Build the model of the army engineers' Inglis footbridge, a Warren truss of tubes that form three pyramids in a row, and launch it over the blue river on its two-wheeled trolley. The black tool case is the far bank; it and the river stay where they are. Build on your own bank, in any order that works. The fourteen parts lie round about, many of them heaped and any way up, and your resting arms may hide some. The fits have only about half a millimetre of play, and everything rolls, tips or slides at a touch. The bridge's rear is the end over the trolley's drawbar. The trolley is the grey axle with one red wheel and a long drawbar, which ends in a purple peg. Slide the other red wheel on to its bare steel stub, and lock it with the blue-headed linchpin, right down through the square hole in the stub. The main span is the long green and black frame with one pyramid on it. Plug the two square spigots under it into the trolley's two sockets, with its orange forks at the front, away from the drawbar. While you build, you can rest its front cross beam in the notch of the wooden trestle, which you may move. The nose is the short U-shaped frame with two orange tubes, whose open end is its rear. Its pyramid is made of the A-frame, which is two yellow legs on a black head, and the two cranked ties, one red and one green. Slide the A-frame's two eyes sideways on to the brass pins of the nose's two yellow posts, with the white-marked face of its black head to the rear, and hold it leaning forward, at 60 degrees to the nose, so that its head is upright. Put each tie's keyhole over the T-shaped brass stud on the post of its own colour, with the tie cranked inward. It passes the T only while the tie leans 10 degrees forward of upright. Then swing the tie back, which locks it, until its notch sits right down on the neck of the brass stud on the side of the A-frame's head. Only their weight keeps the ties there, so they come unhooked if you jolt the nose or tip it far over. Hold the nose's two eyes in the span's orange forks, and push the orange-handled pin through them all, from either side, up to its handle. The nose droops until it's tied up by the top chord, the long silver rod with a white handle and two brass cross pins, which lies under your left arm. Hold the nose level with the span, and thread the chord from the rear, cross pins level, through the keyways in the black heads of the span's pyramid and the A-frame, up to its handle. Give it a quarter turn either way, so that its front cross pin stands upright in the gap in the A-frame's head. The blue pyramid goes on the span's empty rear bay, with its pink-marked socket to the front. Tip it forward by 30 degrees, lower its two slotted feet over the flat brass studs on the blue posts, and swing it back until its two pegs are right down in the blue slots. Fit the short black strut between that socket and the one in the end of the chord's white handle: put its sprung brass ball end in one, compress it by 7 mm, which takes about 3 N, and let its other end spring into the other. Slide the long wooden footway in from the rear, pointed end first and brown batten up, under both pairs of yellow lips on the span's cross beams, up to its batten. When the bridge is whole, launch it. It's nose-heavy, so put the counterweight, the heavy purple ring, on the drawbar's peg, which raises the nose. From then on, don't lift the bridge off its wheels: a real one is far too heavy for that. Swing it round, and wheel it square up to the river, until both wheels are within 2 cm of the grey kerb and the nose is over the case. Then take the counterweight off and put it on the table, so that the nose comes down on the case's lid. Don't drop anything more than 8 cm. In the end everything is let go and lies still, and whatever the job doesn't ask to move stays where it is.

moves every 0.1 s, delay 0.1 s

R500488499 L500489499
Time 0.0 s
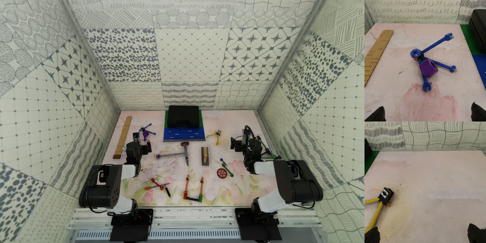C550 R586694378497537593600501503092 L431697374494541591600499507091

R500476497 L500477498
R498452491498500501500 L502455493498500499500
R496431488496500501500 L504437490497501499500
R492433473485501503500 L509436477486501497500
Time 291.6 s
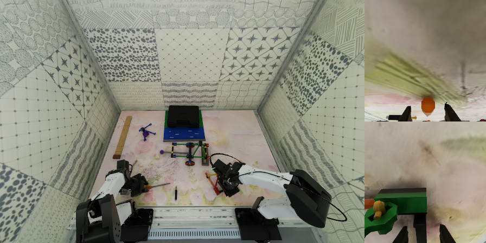C550 R555718306502600498543497410033 L448718309548587509479501598035

hold
hold
hold
R500500500500500500467 L500500500500500500465
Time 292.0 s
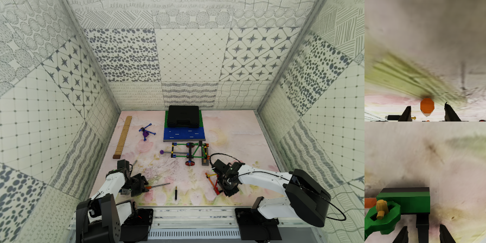C550 R555718306502600498544497410033 L448718309548587509478501598035

R500500499500500500467 L500500500500500500465
R500500500500500500486 L500500500500500500486
R500500499500500500492 L500500500500500500489
R500499500500500500492 L500500500500500500489
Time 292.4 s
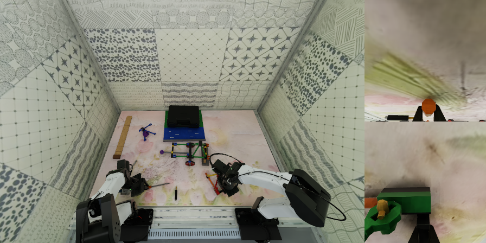C550 R555719306502600498544497410010 L448718309548587509478501598012

R500500500500500500492 L500500500500500500489
R500500500
R500500500
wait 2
R499492502 L500489502501500501490
R497485503501500502491 L499479505502501501490
R500479505501501501491 L502467503506511504490
R501475508502502502491 L504460500509522507490
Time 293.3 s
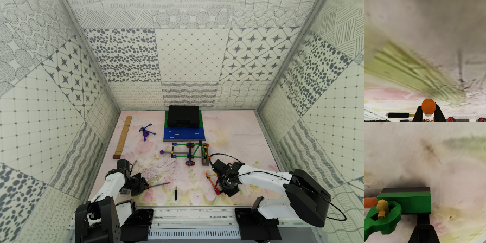C550 R555717305503600497545496411010 L448713311547588511480498598012

R508472510502498502491 L509461493511532508490
R515471509501493501491 L510464488510537509490
R524471511500486500492 L510467487511540509490
R530471513500479499492 L509467489513542510490
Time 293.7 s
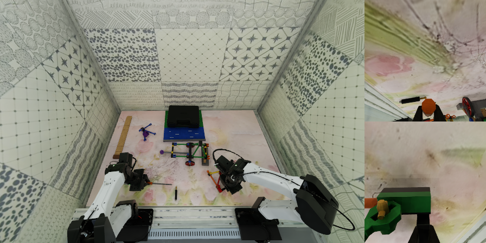C550 R559710308501600498548498412010 L452702310544590507515485598012

R533472519500474499492 L508467492516542510490
R533472524501470499492 L507467494517543510490
R528475532501467500492 L507469495518543509490
R523479538502464501492 L508471497518543509490
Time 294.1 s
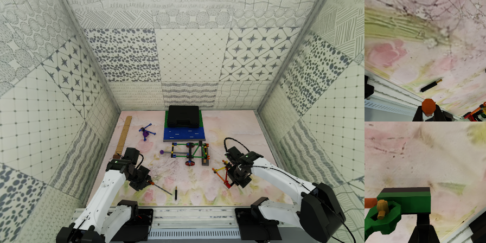C550 R569703315502600498564497424010 L457692309539592504556473579012

R516485543501463501492 L509473498519544508490
R512489546502463501491 L511475500519544508490
R507491549502463501491 L513477502520544507490
R505492552504464502491 L515480503520544507490
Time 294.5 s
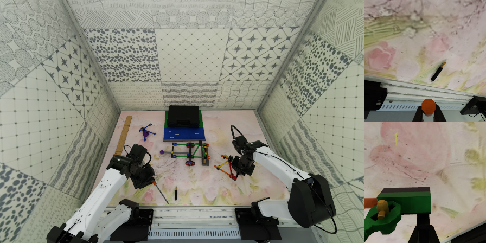C550 R575701327503600496585495448010 L462685307535594503585467541012

R504493556504466503491 L516483505521544506490
R504493557505468503491 L518484507522543505490
R502494557505471503491 L520486509523543504490
R500495555505473503491 L523487512524543504490
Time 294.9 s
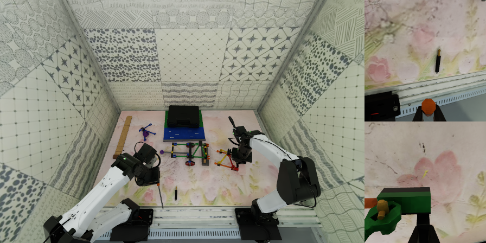C550 R576701342503600497597497477010 L468682305531595502595469495012

R496497546504479503491 L527489515526543502490
R492498538504484503491 L529489517527543501490
R490498525503490503491 L531489518528543500490
R489498518503494503491 L534488520529543500490
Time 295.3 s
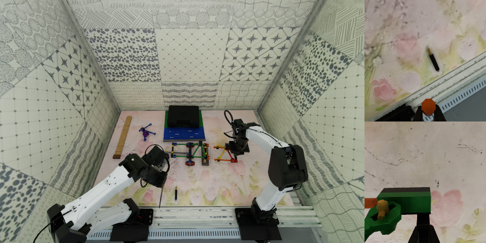C550 R576702353503600498600497494010 L475682305530595505583477450012

R490498514503497503491 L536488520530543499490
R488498512504499503491 L538487521531542499490
R490497512504499503491 L540486521532542498490
R493496511504500503491 L541486521532542499490
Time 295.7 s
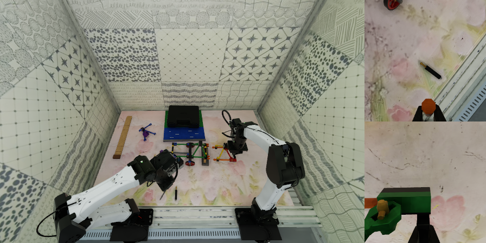C550 R574703354503600497600497497010 L484682306531594511553493416012

R495496511503501503491 L543485520533541498490
R495496510503501503491 L545485518533541498490
R495496510503501503491 L547483516534541498490
R495495511504501503491 L547484514534541499490
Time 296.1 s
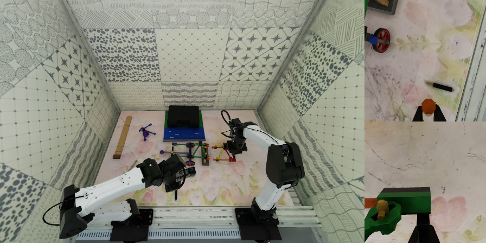C550 R574703354503600498600497497010 L495683308536591520514516402012

R496496509503501503491 L547484510534540499490
R497498506502501502491 L547483506534540498490
R498499503 L546483500535539498490
L545485496535539498490
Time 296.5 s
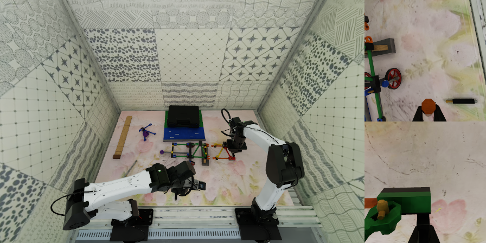C550 R573702356501600500600499497010 L506682306543586527473541413012

L544494494535538499490
L543501494536536499490
L544511496537534500490
L546516499539533499490
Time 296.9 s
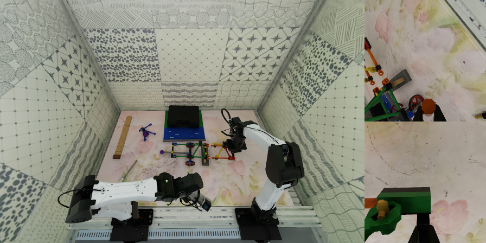C550 R573702356501600500600499497010 L516687300551580531441559445012

L548523505540531498490
L549527510541528497490
L544517517534520494490
L540502522527512492490
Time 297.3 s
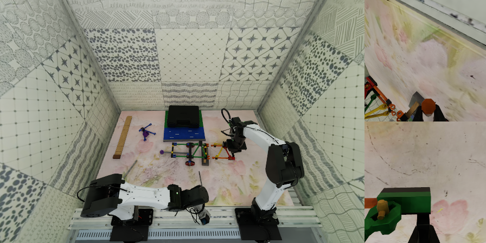C550 R573702356501600500600499497010 L524705299554575538423562487012

L533484525518505488490
L527477524512500488490
L519478520508498490490
L514481515506498492490
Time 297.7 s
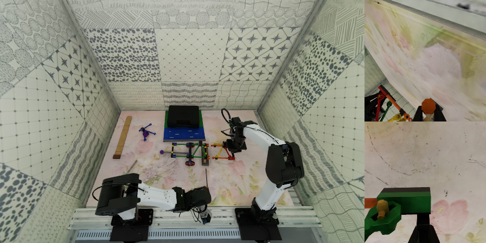C550 R573702356501600500600499497010 L530705303559568543425566498012

L513482511505498492490
L512483511505498493490
L512483510504498493490
L511484510504498493490
